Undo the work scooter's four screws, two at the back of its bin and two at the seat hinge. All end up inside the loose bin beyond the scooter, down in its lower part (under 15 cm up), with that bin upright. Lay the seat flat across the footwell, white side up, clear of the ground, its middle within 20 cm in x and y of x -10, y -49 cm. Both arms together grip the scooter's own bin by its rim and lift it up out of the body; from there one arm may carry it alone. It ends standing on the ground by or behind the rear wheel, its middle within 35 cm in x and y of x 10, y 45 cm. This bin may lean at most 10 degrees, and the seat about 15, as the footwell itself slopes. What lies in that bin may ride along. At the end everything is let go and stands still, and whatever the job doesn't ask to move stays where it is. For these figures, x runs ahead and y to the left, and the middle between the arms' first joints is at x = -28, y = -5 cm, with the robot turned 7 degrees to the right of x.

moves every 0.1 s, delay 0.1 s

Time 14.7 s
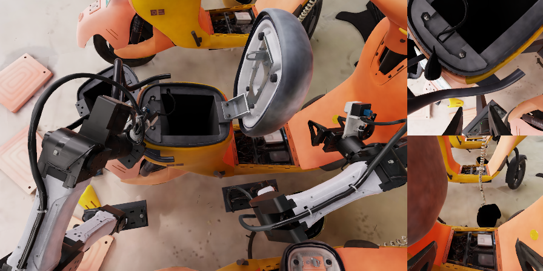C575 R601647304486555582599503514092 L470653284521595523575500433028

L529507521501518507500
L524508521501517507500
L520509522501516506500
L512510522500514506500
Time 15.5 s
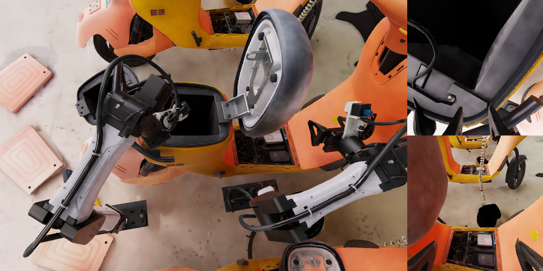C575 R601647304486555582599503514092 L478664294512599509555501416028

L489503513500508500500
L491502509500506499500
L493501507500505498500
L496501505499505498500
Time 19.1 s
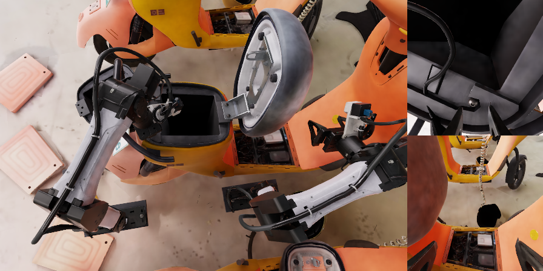C575 R601647304486555582599503514092 L472668300511599504548498412028

L506501504
L505501503500501500500
L505501502
L505502502500501500500
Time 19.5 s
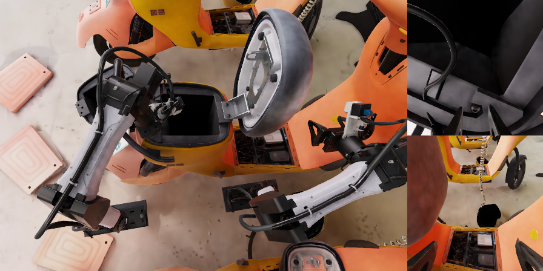C575 R601647304486555582599503514092 L473670301510599502548497412028

L505503502499501500500
L505504502
L505504502499501500500
L500500500500500500500
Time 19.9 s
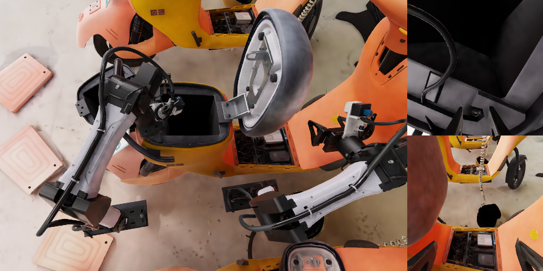C575 R601647304486555582599503514092 L473671301510599501548496412028

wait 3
L501500500500500500494
L501500500500500500494
L500500500500500500488
L500500500500500500488
L500500500500500500490
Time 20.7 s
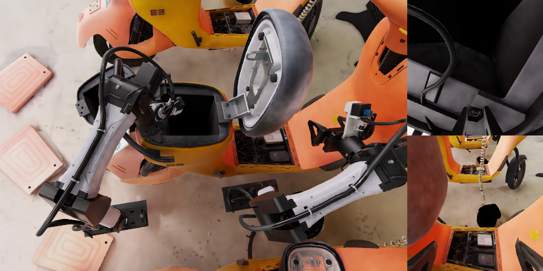C575 R601647304486555582599503514092 L473671301510599501548496412013

L501500500500500500493
L501500500500500500493
L500500500500500500495
L500500500500500500495
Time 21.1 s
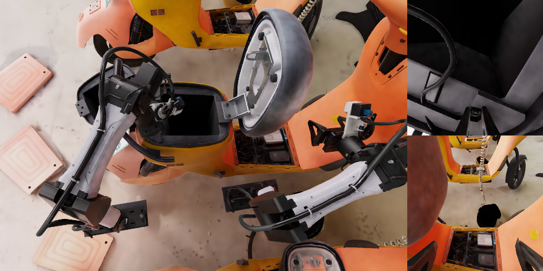C575 R601647304486555582599503514092 L473671301510599501548496412012

L500500500500500500504
hold
L501500500502487501500
L501500500505475502500
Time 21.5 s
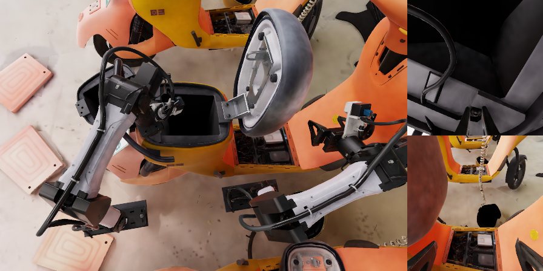C575 R601647304486555582599503514092 L473671301510599501548496412012

L500500500507464504500
L500500499508458505500
L500501500508455504500
L500501500508453503500
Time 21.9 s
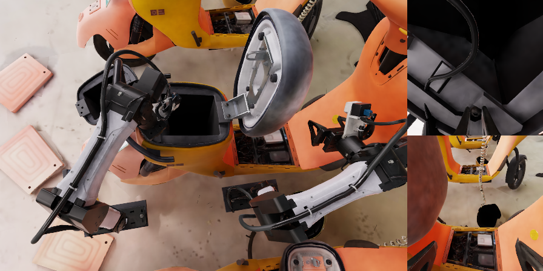C575 R601647304486555582599503514092 L473671301505599509572503430012

L500501499509452503500
L500501499509451503500
L500501499510451503500
L500501499510451503500
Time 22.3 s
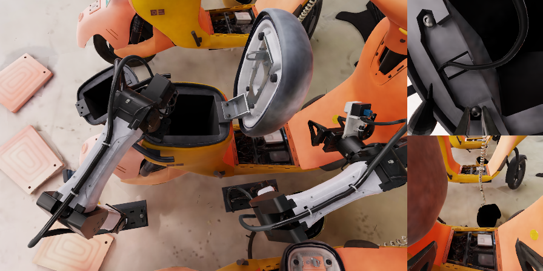C575 R601647304486555582599503514092 L472671301494598517594511467012

L501501499510451503500
L501501500510451503500
L502495502508464502500
L502490503505477501500
